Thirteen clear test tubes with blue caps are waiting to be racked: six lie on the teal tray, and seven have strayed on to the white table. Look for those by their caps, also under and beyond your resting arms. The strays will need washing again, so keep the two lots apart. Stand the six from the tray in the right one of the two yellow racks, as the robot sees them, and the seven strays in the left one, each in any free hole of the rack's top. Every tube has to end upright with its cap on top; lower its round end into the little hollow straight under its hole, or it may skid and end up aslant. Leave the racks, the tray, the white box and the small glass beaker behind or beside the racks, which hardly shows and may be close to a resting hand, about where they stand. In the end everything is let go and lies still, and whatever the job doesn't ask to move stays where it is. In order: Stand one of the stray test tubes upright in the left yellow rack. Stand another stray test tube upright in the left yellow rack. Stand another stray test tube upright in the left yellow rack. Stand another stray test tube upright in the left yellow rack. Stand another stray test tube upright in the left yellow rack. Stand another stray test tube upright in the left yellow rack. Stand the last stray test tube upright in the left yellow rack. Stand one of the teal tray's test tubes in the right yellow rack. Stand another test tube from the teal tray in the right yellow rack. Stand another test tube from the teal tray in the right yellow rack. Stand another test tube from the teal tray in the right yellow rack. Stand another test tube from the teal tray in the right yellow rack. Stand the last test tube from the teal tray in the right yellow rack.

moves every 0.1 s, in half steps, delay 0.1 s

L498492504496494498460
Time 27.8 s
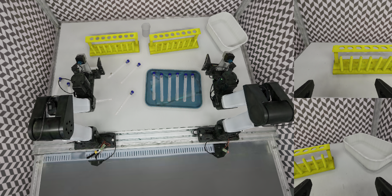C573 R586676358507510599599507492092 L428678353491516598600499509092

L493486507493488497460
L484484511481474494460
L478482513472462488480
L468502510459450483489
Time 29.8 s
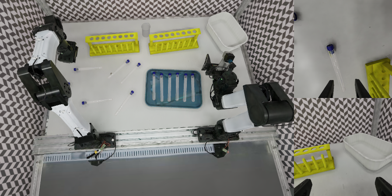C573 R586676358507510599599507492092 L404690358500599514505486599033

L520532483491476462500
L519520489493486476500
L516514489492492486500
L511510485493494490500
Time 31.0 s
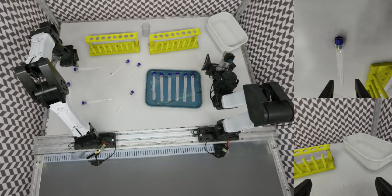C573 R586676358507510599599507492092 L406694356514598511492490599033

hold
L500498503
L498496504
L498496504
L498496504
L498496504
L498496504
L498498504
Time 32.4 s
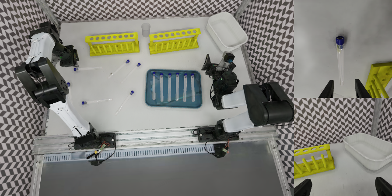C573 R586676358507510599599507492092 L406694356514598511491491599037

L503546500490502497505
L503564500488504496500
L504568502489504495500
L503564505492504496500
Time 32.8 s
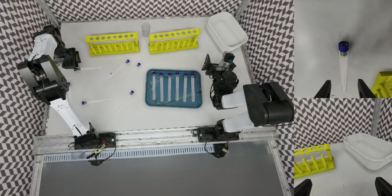C573 R586676358507510599599507492092 L407703355517599503491498600042

L502544506
L502530506499502498500
L503516505
L504510502
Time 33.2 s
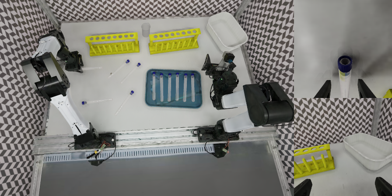C573 R586676358507510599599507492092 L406709355518598501491501600042

L504506502
L504504502
L503504500
L504504499
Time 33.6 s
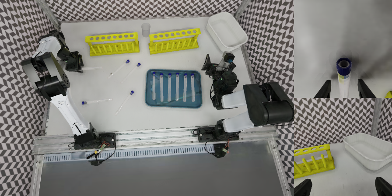C573 R586676358507510599599507492092 L406709355518598501491500600042

L503504498
L503504498
L502504496
L502502496
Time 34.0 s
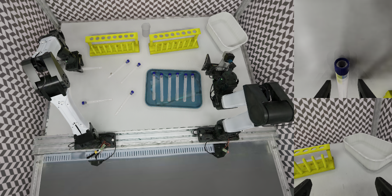C573 R586676358507510599599507492092 L406709356518598502492500600042

L502502496
L502502496
L502502496
L500502497498500501460
L500502497498500501460
L499500498498500501480
L499500498498500501486
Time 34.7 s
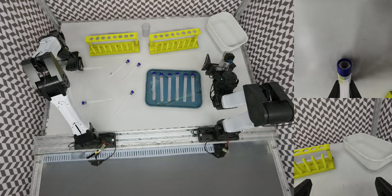C573 R586676358507510599599507492092 L406709356518598501492500600015

L498478501501502502486
L498456504503502505486
L500414510506512515490
L502372520510522528490
L509354533514542548490
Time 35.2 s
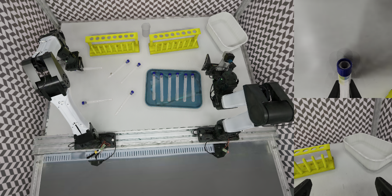C573 R586676358507510599599507492092 L407705356516599499496502600015

L513350532518556563490
L512362538526564575490
L503374547533566582490
L494376558545564586490
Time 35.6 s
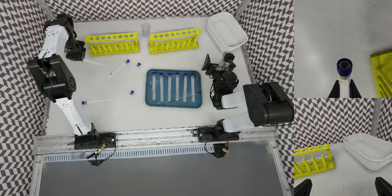C573 R586676358507510599599507492092 L414689362488599508529496596015

L491374567555562586490
L492362576569562584490
L494348582578562580490
L497336583584560575490
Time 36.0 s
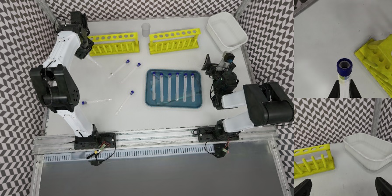C573 R586676358507510599599507492092 L417679366464586536563494578015

L502326584591560571490
L506322574595562565490
L510320564597562562490
L516332557593564552490
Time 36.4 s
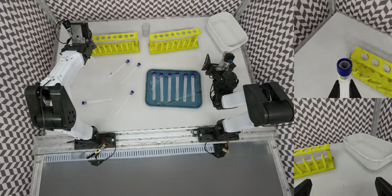C573 R586676358507510599599507492092 L419669371462560571586495550015

L523342554590568545490
L523358554579560533490
L527370552569556525490
L527390552553542517490
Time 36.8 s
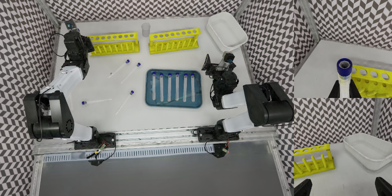C573 R586676358507510599599507492092 L420661377479535591597499523015

L522426548537530511490
L514446534525518507490
L507438524525512504490
L501418519528506505490
